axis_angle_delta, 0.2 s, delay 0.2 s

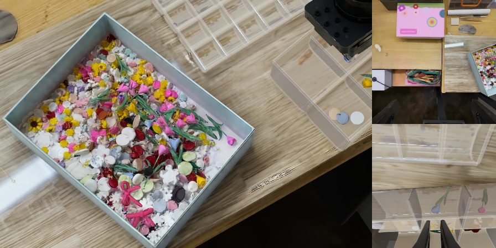R 276 -261 39, -17 -1 -99, 11 -99 0, 15. L 273 278 312, 46 2 -89, 2 -100 -1, 95. Camera 58 74 844, 27 -15 -95, -50 -87 0

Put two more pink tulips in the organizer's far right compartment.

right position: 0.2 5.3 5.9; rotation: 0.13 -0.41 0.90 9.5; gripper: 1.6
left position: 0.0 0.0 0.0
